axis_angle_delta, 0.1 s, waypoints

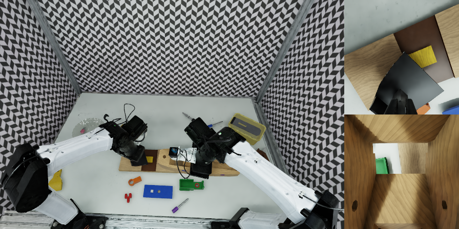R 195 -135 177, 20 17 -97, 98 -12 18, 76. L 262 116 93, 21 -8 -97, -38 -92 0, 10. Camera -110 -51 817, 65 2 -76, 4 -100 1

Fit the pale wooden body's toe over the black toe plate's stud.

right position: 0.0 0.0 0.0; rotation: -0.94 0.33 -0.10 0.2; gripper: 3.6
left position: 1.8 -1.3 -0.3; rotation: -0.09 -0.08 -0.99 18.4; gripper: 0.0
